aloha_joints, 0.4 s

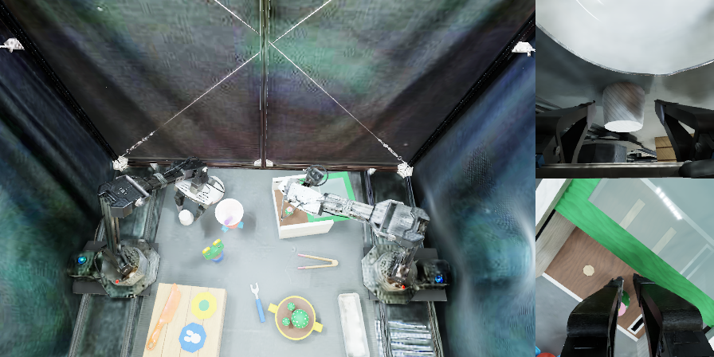R joints -27 14 7 -19 73 111, 234 -138 102, 25 -19 -95, -66 -75 -2, 8. L joints 52 22 17 -5 82 -8, 204 284 27, -48 27 -84, -49 -87 0, 66. Camera -210 -10 1220, 43 -1 -90, 2 -100 2
[0.910, 0.386, 0.292, -0.095, 1.434, -0.133, 1.00, -0.465, 0.245, 0.122, -0.326, 1.276, 1.946, 0.12]

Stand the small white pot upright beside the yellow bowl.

[0.905, 0.408, 0.316, -0.090, 1.413, -0.130, 1.00, -0.465, 0.245, 0.122, -0.326, 1.276, 1.946, 0.12]
